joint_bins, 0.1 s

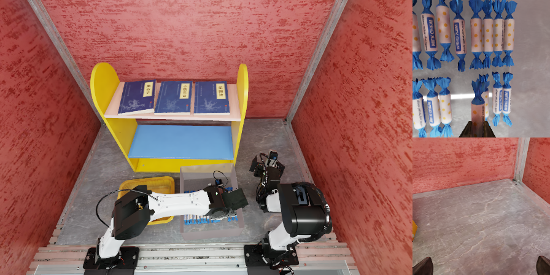R joints -1 91 15 62 11 6, 372 -344 115, 95 -21 -23, -23 -97 -5, 93. L joints -74 122 93 -45 -12 -77, 163 -139 58, 27 -21 -94, 6 -97 23, 11. Camera -118 -62 887, 63 0 -77, -1 -100 -1

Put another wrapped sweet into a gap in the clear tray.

128 128 128 128 128 128 255 128 129 128 129 127 126 19
